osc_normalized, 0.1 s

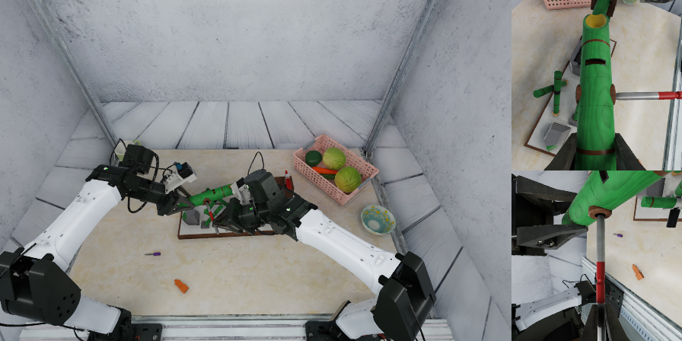R 229 37 251, 11 85 -52, 5 -53 -85, 7. L 308 128 232, 17 -70 -70, -92 -36 13, 34. Camera -127 -64 881, 65 0 -76, -1 -100 0

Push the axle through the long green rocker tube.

[-0.016, -0.008, 0.005, -0.001, -0.005, -0.006, 1.00, -0.004, -0.001, 0.000, -0.002, 0.005, -0.002, 1.00]
